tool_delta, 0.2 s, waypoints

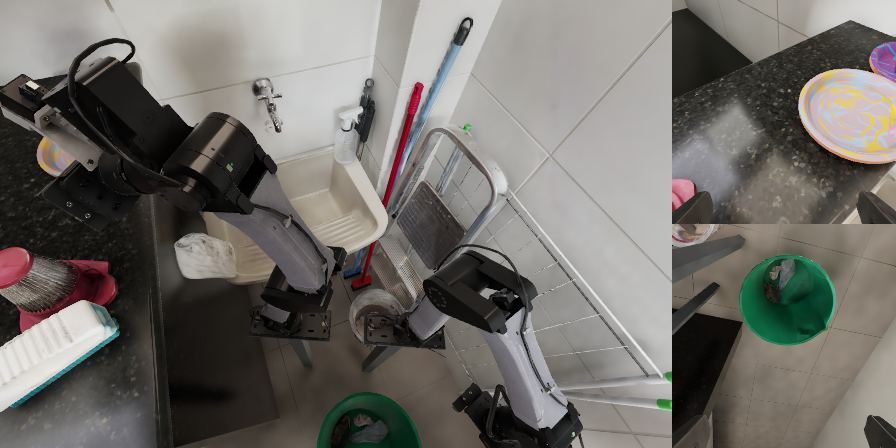R 317 789 -39, -12 99 -7, 56 1 -83, 92. L -317 320 260, -86 43 27, 30 1 95, 86. Camera 1055, 2 86 51, 100 -2 0

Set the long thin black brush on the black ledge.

R500500500500500500501 L498534494484501507490
